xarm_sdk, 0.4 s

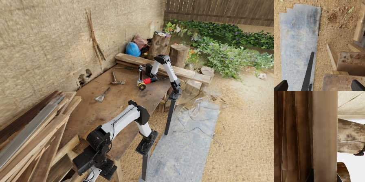R 436 -543 119, 41 -91 0, 1 0 100, 24. L 68 678 208, -1 13 -99, 100 10 0, 91. Camera -208 813 929, 40 -66 -63, -86 -51 0
right.set_servo_cartesian([435.6, -542.7, 118.7, 90.0, 0.5, 24.0])
right.set_gripper_position(212)
left.set_servo_cartesian([67.7, 677.9, 207.6, 179.9, -7.4, 95.5])
left.set_gripper_position(822)

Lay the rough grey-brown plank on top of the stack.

right.set_servo_cartesian([427.7, -540.0, 89.0, 92.5, 3.7, 24.2])
right.set_gripper_position(530)
left.set_servo_cartesian([67.5, 678.2, 207.5, 180.0, -7.5, 95.4])
left.set_gripper_position(831)
